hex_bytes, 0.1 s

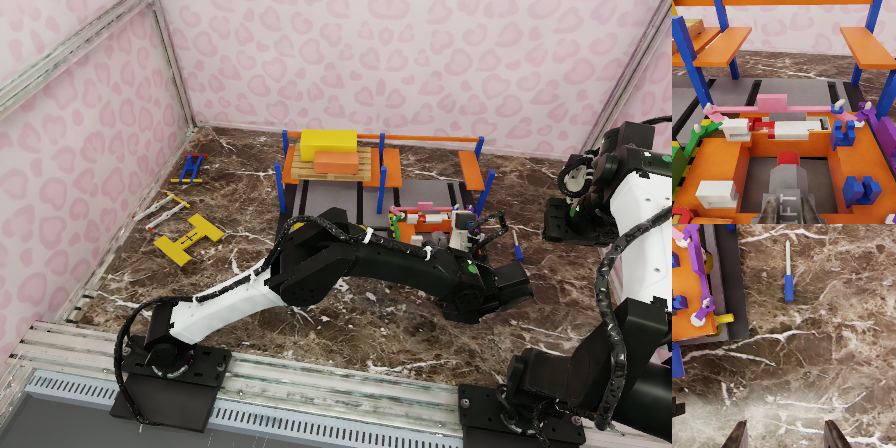R 389 538 464, 7 91 41, 99 -1 -16, 42. L 225 646 541, 0 27 96, 100 1 0, 14. Camera 746, 0 74 67, 100 0 0

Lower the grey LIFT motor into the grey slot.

8008008008008008008EA806801801800800800FFF
